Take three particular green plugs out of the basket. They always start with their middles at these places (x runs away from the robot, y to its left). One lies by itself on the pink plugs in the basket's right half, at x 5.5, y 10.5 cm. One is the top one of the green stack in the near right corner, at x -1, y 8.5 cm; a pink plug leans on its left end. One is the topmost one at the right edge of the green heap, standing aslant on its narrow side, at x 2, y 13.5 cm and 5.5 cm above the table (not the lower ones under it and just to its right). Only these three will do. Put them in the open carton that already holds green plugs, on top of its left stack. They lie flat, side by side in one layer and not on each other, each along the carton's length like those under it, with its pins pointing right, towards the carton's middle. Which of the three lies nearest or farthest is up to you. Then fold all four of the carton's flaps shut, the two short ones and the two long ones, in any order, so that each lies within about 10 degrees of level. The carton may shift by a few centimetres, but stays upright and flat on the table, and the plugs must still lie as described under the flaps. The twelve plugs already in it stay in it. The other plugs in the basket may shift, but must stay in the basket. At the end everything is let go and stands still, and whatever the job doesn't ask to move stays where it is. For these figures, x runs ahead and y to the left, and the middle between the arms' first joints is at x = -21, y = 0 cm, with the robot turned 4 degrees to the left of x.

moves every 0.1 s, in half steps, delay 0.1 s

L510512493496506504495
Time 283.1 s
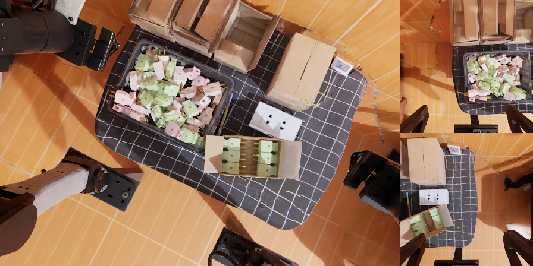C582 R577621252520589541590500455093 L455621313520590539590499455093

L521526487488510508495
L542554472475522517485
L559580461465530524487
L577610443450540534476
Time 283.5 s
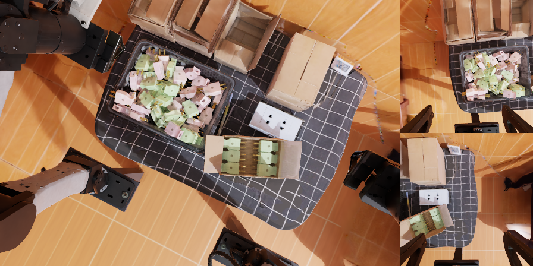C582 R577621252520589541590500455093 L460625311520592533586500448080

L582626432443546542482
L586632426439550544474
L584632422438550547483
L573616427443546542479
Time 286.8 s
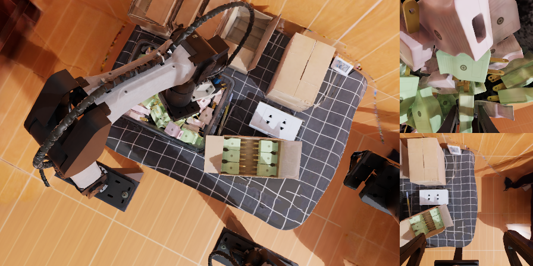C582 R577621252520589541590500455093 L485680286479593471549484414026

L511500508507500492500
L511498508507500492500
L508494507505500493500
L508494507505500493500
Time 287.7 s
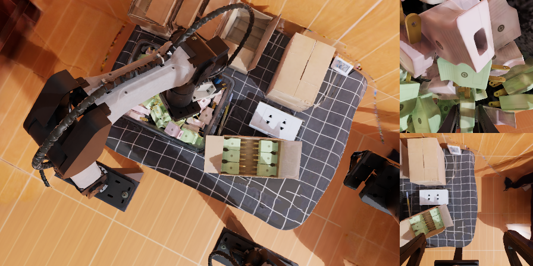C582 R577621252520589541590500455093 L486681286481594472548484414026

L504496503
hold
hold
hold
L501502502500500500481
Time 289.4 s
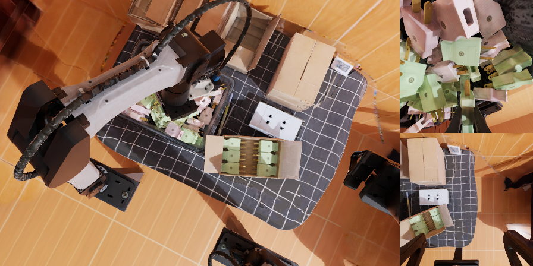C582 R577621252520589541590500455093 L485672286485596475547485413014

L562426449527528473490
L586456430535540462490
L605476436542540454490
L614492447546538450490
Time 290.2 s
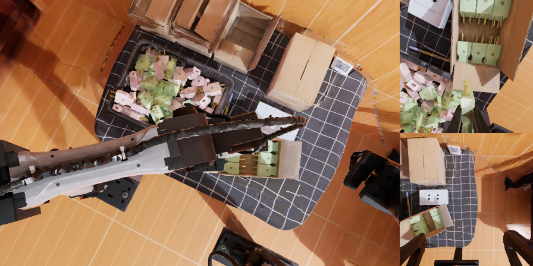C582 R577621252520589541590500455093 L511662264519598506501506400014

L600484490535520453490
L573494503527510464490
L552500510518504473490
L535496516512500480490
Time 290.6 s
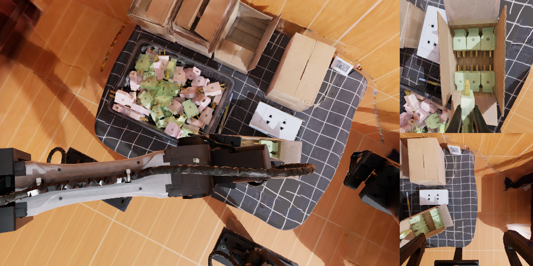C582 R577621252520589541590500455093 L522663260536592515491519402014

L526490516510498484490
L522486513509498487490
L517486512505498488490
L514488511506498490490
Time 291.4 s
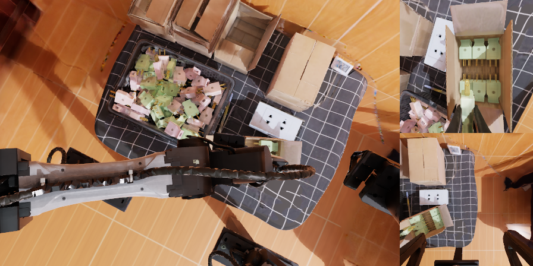C582 R577621252520589541590500455093 L525663261542589519493524403014

hold
hold
hold
hold
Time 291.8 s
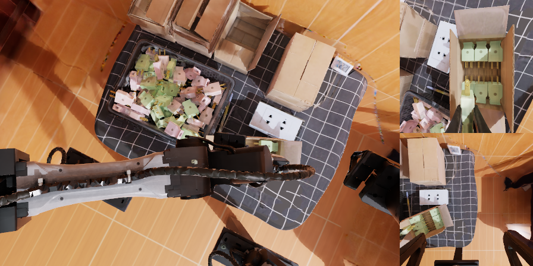C582 R577621252520589541590500455093 L526662262543588520493525403014

L500518500501502497490
L502536499
L504556500504504491490
L513562500506504486490
L518552491519504484490
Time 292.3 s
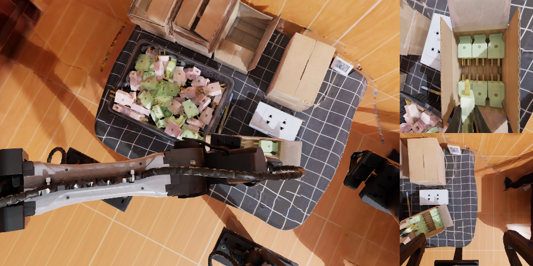C582 R577621252520589541590500455093 L524670262543588520493526404014

L523530479529504481490
L528510470538502481490
L521502476541498484490
L514502484538494487490
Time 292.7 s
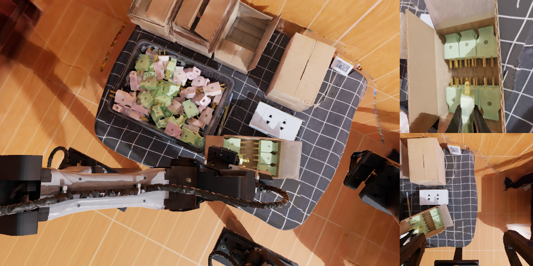C582 R577621252520589541590500455093 L524677257549582529489539409014

L507508492536490491490
L501518497527490495490
L496522502519490497490
L496520506510490497490
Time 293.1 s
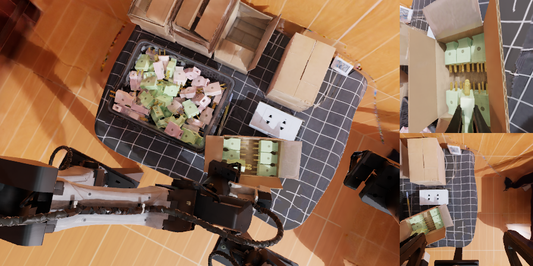C582 R577621252520589541590500455093 L525677253553574541490554416014

L498520505505492497490
L499518503502494499490
L500518500
L499516498
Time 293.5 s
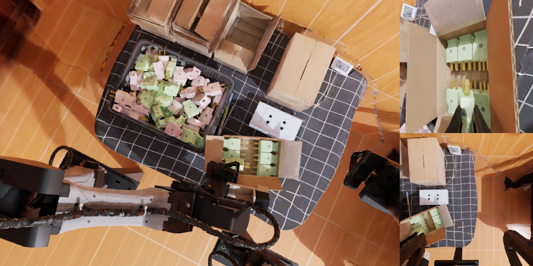C582 R577621252520589541590500455093 L525678254553572545493556418015

L499516498
L497516499
L497516499
L497516499
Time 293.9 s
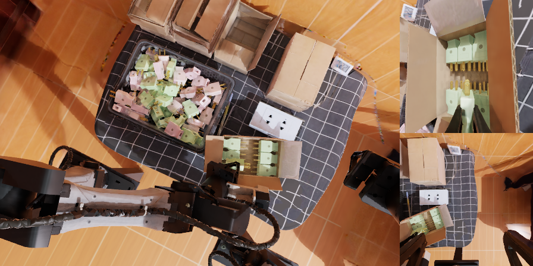C582 R577621252520589541590500455093 L525679254553572545493556418015

L497514499
L497510504
L498504505
L497502504
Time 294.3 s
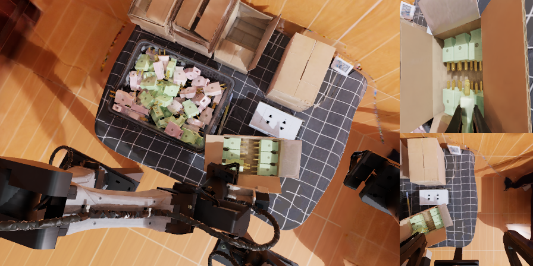C582 R577621252520589541590500455093 L525680253552572545494557418015

L498504501
hold
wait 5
L499502503501500502514
L498502505501500502512
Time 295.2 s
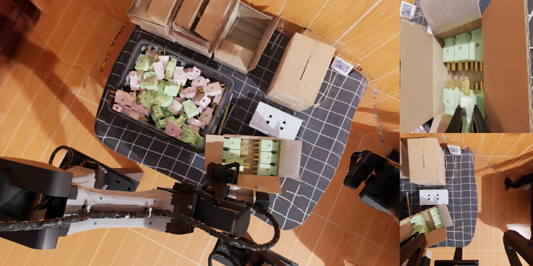C582 R577621252520589541590500455093 L525680254552572546494557418015

L496500506499500503509
L496500502
L490492494
L483480484
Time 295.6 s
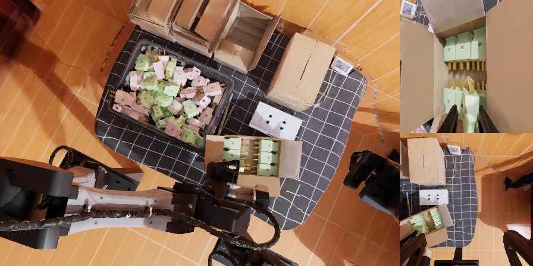C582 R577621252520589541590500455093 L525680254552572546495557418026

L477466480495504503500
L472454480490504503500
L487436497470502502500
L505422518451500500500
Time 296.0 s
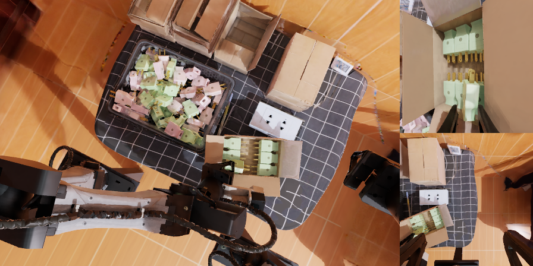C582 R577621252520589541590500455093 L521678253549575545492555417026

L518412531435496499500
L518412531426496499500
L498432514428474503500
L479446502430450508500
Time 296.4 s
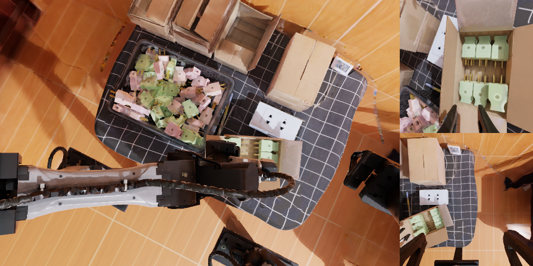C582 R577621252520589541590500455093 L524667262547584527503529404026

L456468497438416515500
L441484498445390523500
L428492505448370526506
L424490514453356526506
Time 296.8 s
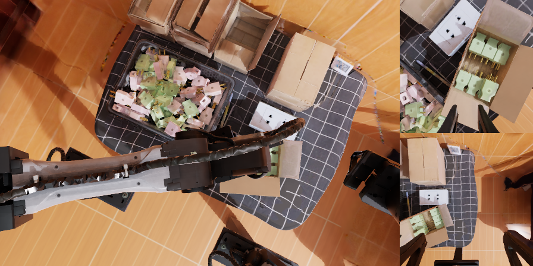C582 R577621252520589541590500455093 L521662264533593517540502408027

L421488517455350522505
L421488517458346519500
L422490514457346513500
L427490510457346508500
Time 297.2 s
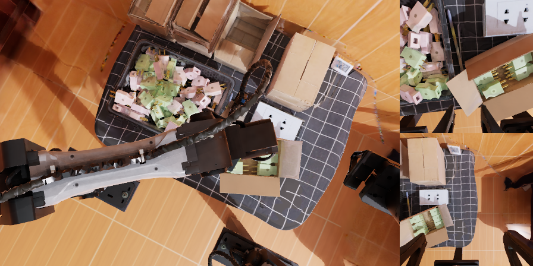C582 R577621252520589541590500455093 L512662268512598513591494459032

L432492507458348501500
L440492505460348496500
L445498501465360493500
L448498495467370492500
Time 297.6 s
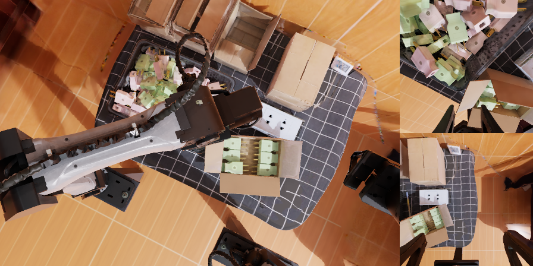C582 R577621252520589541590500455093 L502664273505600500594495535032

L466510490475400490500
L484524490482424491500
L498528487489456492500
L509524487494476492500
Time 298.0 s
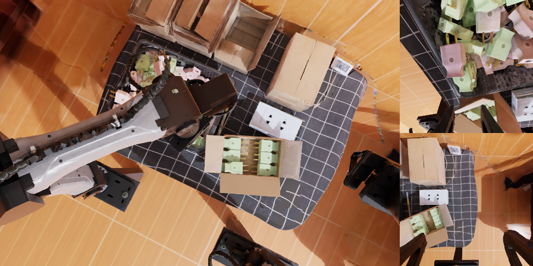C582 R577621252520589541590500455093 L495669273507599493565501576033

L511506490496490491500
L508496494498496492500
L504490494497498495500
L498490492
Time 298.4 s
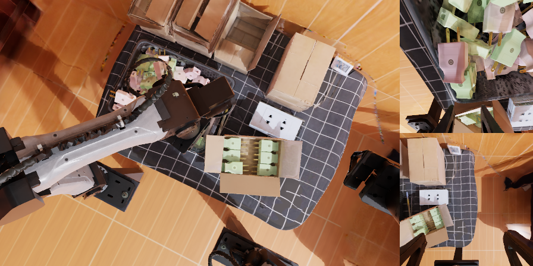C582 R577621252520589541590500455093 L497672273510599493559500581033

L496490491
L494490492
L494490492
L492490493
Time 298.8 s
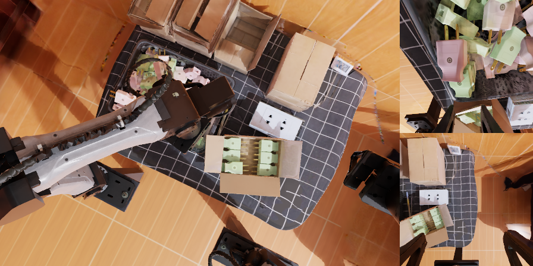C582 R577621252520589541590500455093 L497672273511599492559500581033

L493492495
L494496496
L496500497
hold
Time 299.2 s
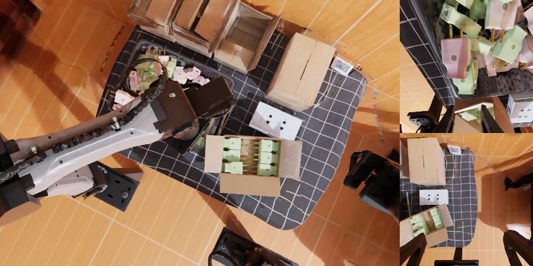C582 R577621252520589541590500455093 L497671272512599491559500581033

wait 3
L503512501
L503526501
L504536503501498502500
L509540504
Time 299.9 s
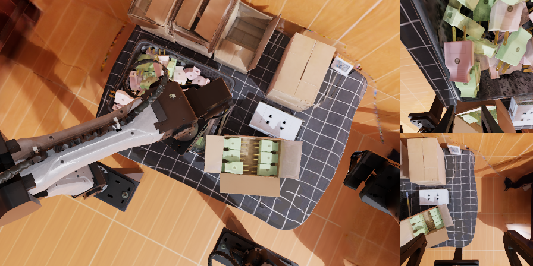C582 R577621252520589541590500455093 L495673272510599491559501581033

L514534506
L513532504
L513526504
L513524503
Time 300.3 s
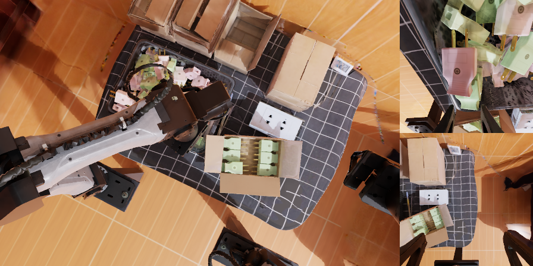C582 R577621252520589541590500455093 L496676272510599491558502581033

L513520503
L510520502
L509516500
L507514501
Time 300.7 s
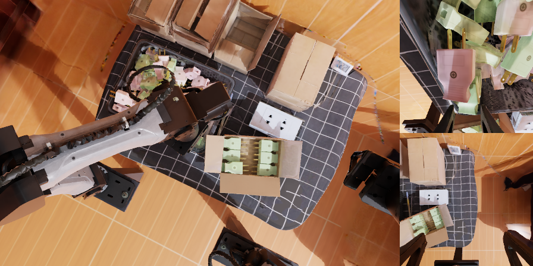C582 R577621252520589541590500455093 L496678272511599491558501581033

L507512501
L507512501
L504510500
L503506501
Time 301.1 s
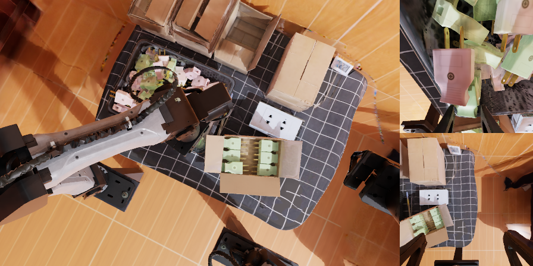C582 R577621252520589541590500455093 L497679272511599491558501581033

L503504501
L503504501
L503504501502500499479
L502504499502500499479
L501504502502500499488
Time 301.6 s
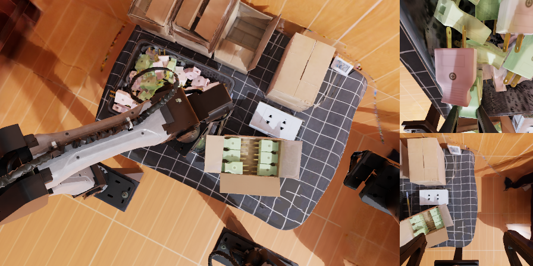C582 R577621252520589541590500455093 L497679271510599491558501581024

L501504502502500499488
L500504500502500499488
hold
L506494499
L512484496
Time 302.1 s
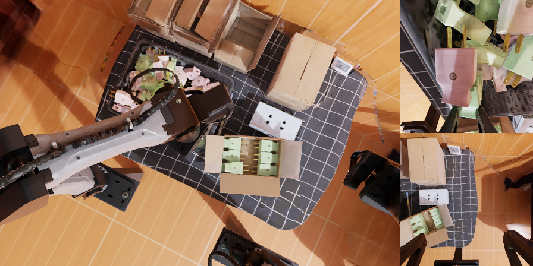C582 R577621252520589541590500455093 L497679271510599491558501582024

L523478493500504500490
L536474491501508497490
L537452493501508497490
L528434493501508497490
